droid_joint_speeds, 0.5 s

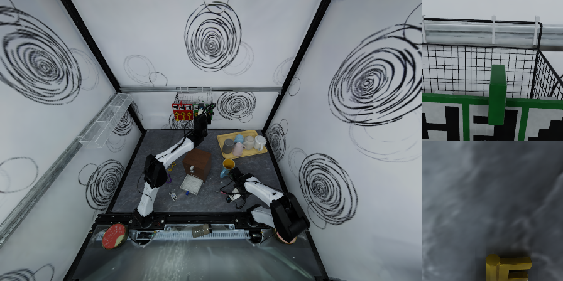R joints 25 70 29 -49 11 -95, 157 -271 21, 10 -18 -98, 87 49 0, 20. L joints -40 126 119 9 -42 1, 552 -14 379, 100 3 4, 3 -100 1, 4. Camera -121 -57 892, 64 -1 -77, -1 -100 1

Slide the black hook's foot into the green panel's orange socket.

[-0.10, -0.06, 0.15, -0.23, -0.04, 0.48, 0.51, 0.02, 0.08, 0.13, -0.06, 0.03, 0.00, 1.00]
